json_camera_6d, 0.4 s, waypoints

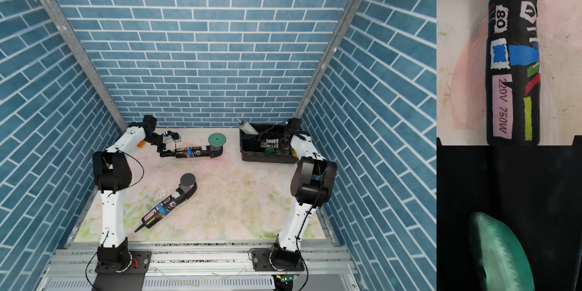R 326 7 902, -7 17 98, 7 -98 17, 17. L -248 12 906, 60 35 72, 9 87 -49, 92. Camera 798, 1 -64 -77
{"right": {"position": [0.326, 0.007, 0.902], "rotation": [-0.995, -0.079, -0.054, 0.069, -0.983, 0.172], "gripper": 0.017}, "left": {"position": [-0.248, 0.012, 0.906], "rotation": [0.792, -0.361, -0.492, 0.088, 0.865, -0.494], "gripper": 0.092}}

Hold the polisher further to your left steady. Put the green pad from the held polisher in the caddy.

{"right": {"position": [0.327, 0.010, 0.901], "rotation": [-0.995, -0.083, -0.052, 0.072, -0.981, 0.180], "gripper": 0.000}, "left": {"position": [-0.247, 0.017, 0.906], "rotation": [0.787, -0.372, -0.491, 0.082, 0.853, -0.515], "gripper": 0.093}}
